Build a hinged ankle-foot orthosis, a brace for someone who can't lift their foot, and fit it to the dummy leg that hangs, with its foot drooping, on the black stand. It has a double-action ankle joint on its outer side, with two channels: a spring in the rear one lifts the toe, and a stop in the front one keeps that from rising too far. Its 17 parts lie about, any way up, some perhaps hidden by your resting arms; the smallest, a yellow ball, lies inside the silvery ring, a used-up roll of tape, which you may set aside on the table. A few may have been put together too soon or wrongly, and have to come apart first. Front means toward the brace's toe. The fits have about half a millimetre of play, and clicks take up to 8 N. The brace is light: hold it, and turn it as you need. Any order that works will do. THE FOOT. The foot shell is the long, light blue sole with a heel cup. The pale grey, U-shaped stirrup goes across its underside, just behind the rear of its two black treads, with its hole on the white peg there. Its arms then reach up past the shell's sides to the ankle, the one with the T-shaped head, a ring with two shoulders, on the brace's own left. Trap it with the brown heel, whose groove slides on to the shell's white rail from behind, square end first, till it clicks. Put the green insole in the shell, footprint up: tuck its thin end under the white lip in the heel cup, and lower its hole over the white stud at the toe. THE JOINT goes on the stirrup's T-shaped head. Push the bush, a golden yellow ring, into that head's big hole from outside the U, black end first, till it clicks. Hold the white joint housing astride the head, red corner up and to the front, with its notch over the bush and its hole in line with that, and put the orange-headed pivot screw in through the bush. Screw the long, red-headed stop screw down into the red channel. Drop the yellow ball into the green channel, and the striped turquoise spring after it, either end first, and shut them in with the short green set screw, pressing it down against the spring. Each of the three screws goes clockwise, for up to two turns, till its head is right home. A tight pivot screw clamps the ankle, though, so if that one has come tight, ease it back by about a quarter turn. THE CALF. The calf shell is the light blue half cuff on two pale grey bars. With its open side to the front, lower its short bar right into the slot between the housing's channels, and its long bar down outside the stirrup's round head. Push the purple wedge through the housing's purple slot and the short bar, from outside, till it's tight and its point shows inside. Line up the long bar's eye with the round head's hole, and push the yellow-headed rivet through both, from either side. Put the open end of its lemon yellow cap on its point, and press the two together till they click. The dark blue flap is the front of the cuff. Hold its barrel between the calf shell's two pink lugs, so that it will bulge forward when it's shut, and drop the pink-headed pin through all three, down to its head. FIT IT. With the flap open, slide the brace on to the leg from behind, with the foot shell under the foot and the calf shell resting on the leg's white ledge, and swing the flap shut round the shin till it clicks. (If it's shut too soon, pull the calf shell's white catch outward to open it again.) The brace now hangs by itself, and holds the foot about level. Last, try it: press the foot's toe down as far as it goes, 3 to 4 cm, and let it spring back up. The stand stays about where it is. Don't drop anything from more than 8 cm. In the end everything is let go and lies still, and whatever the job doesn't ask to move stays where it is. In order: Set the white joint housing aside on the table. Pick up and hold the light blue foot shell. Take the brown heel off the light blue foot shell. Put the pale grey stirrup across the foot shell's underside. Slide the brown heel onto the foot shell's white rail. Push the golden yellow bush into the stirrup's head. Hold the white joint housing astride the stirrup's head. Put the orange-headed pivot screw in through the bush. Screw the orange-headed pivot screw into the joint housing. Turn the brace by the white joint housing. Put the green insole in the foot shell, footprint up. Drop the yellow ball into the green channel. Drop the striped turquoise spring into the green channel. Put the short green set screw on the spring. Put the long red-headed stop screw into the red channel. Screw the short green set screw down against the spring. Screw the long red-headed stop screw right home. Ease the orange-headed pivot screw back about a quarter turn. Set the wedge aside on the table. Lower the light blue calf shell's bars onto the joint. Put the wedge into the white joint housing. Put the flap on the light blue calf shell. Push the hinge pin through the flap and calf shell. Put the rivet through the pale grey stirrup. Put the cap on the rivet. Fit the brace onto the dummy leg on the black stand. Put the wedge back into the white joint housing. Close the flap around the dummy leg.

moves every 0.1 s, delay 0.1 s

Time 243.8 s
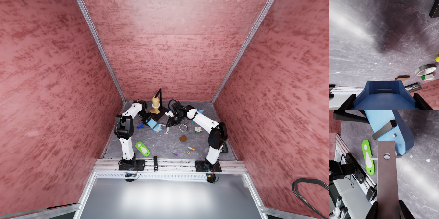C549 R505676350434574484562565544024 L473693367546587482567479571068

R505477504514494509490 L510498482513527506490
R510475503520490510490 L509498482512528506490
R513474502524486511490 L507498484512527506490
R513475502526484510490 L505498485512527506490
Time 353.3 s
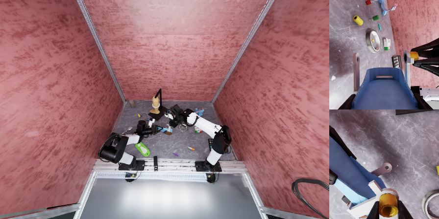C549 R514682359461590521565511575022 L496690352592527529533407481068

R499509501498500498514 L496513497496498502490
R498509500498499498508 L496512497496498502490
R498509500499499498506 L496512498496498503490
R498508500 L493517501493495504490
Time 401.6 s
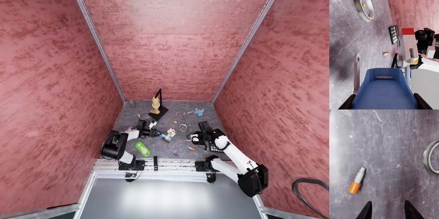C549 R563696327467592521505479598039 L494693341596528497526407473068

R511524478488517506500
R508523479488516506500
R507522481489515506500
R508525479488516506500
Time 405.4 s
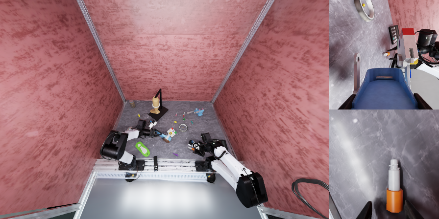C549 R565718314460590514541504591039 L494693341596528497526407473068

R501501508503501498500
R501501507503501497500
R502501506503501497500
R502500506503501497500
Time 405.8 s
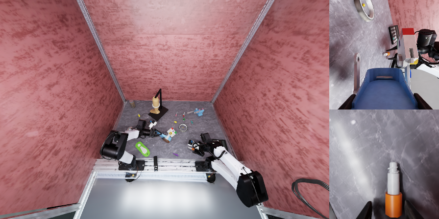C549 R565718315460590515541503591039 L494693341596528497526407473068

R502500505502501498500
R501500504
R500500502
hold
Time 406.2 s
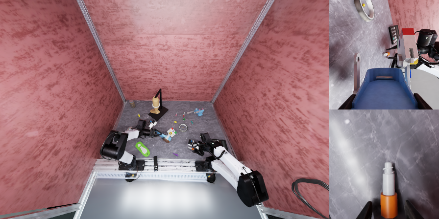C549 R566719316462591517543501590039 L494693341596528497526407473068

hold
R500499501500500500461
R500499500500500500461
R500499500500500500484
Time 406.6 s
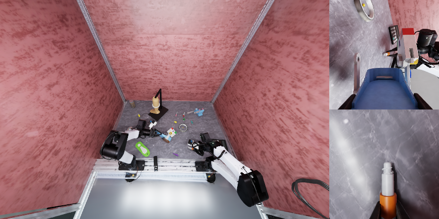C549 R566719316462591517543501591017 L494693341596528497526407473068

R500499500500500501484
R500499500500500501484
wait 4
R497486500499501502490
R495472500497503503490
R488464503492508506490
R482463504487512509490
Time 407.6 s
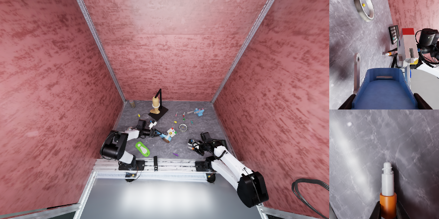C549 R565713318461590518545502590017 L494693341596528497526407473068

R479470500481516511490
R478475497478517511490
R476474498477518511490
R475472499477518511490
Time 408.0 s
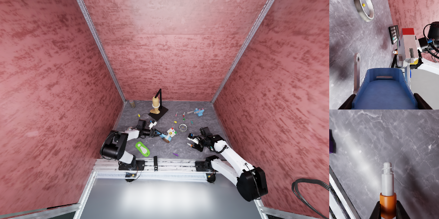C549 R560704319455589509557521580017 L494693341596528497526407473068

R475472500477518511490
R475472500477518510490
R475472500476518510490
R474472500475518509490
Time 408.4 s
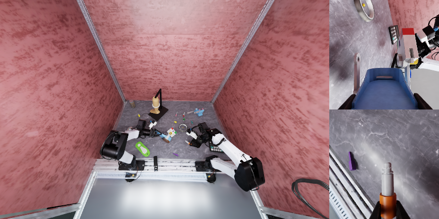C549 R553697321448585499566542562017 L494693341596528497526407473068

R475473501474518508490
R475473500474517507490
R475473500474517507490
R475473500473516506490
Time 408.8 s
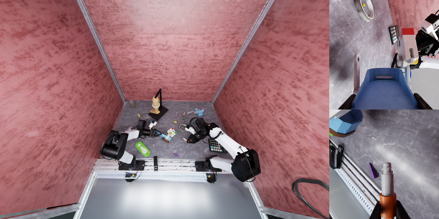C549 R547690323441580490572558539017 L494693341596528497526407473068

R475474500473516505490
R475475501472516505490
R475475501472516504490
R475475501471515503490
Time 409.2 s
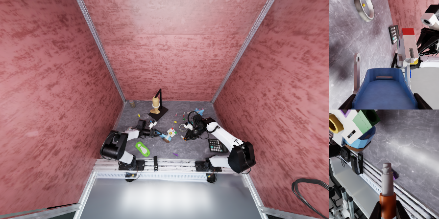C549 R540684325436574481574567512017 L494693341596528497526407473068

R475475501471514503490
R476476501471514502490
R476476501471514501490
R476476501470514501490
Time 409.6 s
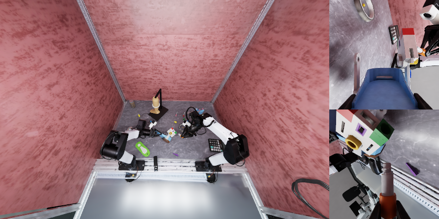C549 R533678328432568473572567486017 L494693341596528497526407473068

R476477501470513500490
R476478501469513500490
R476479501469512499490
R476479502469512499490
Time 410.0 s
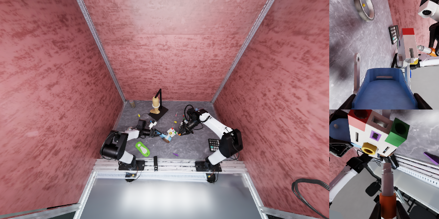C549 R527673331428560466569560460017 L494693341596528497526407473068

R477480502469511498490
R478481501471510498490
R483484499476508499490
R487491498482506499490
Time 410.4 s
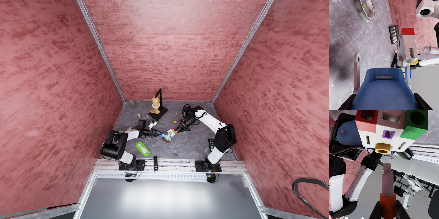C549 R521669334425553460565547440017 L494693341596528497526407473068

R489497498486504500490
R490501499489502500490
R490502500492501501490
R490502501494501502490
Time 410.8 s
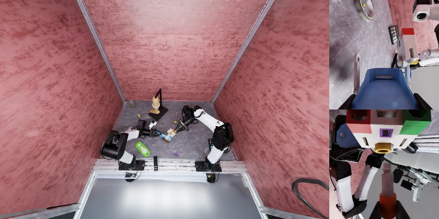C549 R520670334425550458564539433017 L494693341596528497526407473068

R490502501495501502490
R490502500495501502490
R492502499495500501490
R493501498496500501490
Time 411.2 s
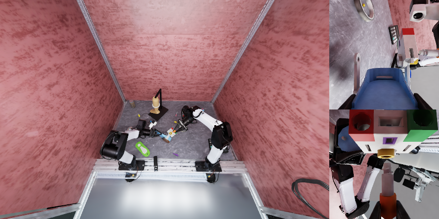C549 R518671335424549458562539432017 L494693341596528497526407473068

R495500497496500501490
R495498497496500502490
R496498496496499502490
R496498496496499502490
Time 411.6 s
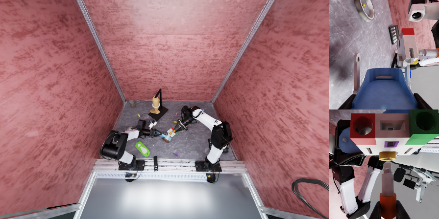C549 R518671335423549458562539432017 L494693341596528497526407473068

R496499496497499501490
R498499497
R499498498
hold
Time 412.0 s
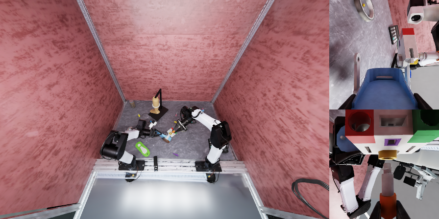C549 R517671334423547456562538431017 L494693341596528497526407473068

hold
hold
hold
hold
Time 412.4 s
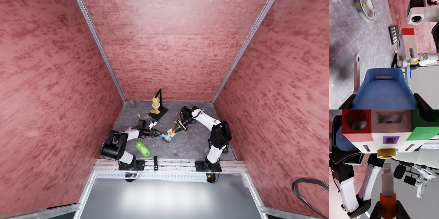C549 R517671334423547456562537431017 L494693341596528497526407473068

R501501501499499502490
R501502501497499504490
R501502501497499504490
R501501501499499503490
R502498501
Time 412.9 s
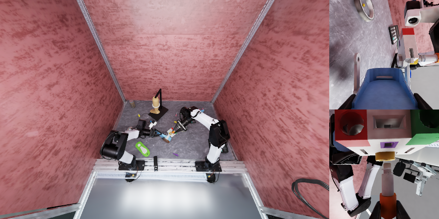C549 R516672334423543453563537431017 L494693341596528497526407473068

R502498501
R502498502
R502499502
R502499502
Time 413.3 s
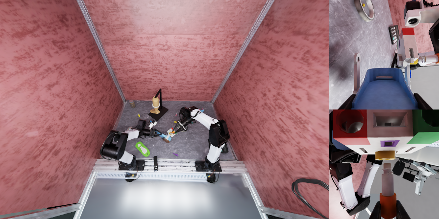C549 R517672334423543453563538432017 L494693341596528497526407473068

R501499502
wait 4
R499500498501501499490
R498501497502501498490
R498501497
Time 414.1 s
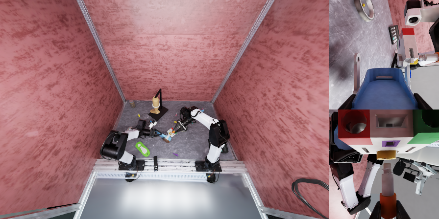C549 R517672334422543454562538431017 L494693341596528497526407473068

R500500496
R501500495
R501501494
R501501495
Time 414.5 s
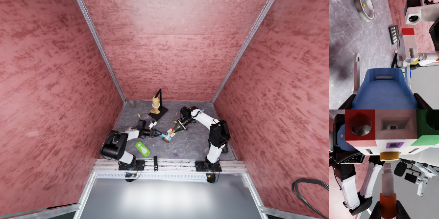C549 R516671335422543455561538430017 L494693341596528497526407473068

R500502497
R500503498
R501503499
R501502500
